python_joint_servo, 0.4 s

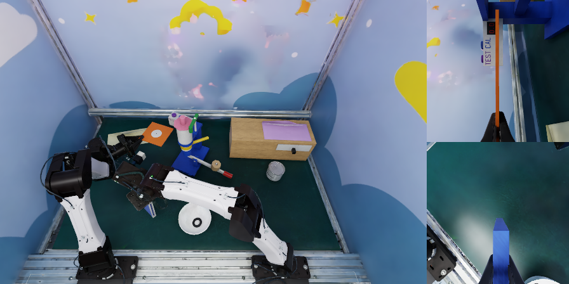R joints 72 125 123 -62 7 21, 194 185 178, 26 37 -89, 74 -67 -6, 13. L joints 12 123 56 67 60 89, 492 259 149, 67 -74 1, 1 0 -100, 3. Camera -131 -47 880, 63 -2 -77, -1 -100 2
right.servo_j([1.258, 2.190, 2.154, -1.080, 0.122, 0.375])
right.gripper.move(0.013)
left.servo_j([0.209, 2.147, 0.977, 1.176, 1.044, 1.561])
left.gripper.move(0.003)

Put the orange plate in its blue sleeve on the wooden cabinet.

right.servo_j([1.194, 1.832, 1.644, -0.613, 0.084, 0.570])
right.gripper.move(0.000)
left.gripper.move(0.000)
